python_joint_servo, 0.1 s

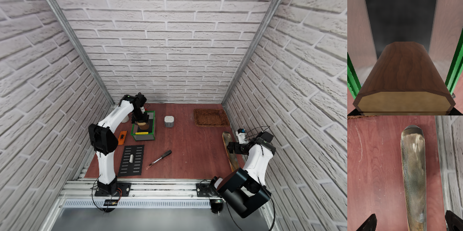R joints -48 72 58 -58 -17 -42, 218 -468 142, 42 -2 -91, -6 -100 0, 95. L joints -18 122 119 -84 2 -21, 402 173 141, 3 -5 -100, 6 -100 5, 72. Camera -52 -55 810, 62 -1 -78, 0 -100 1
right.servo_j([-0.831, 1.252, 1.009, -1.007, -0.305, -0.726])
right.gripper.move(0.095)
left.servo_j([-0.306, 2.135, 2.085, -1.464, 0.030, -0.372])
left.gripper.move(0.072)

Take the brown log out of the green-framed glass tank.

right.gripper.move(0.094)
left.servo_j([-0.326, 1.951, 2.066, -1.432, 0.037, -0.357])
left.gripper.move(0.066)
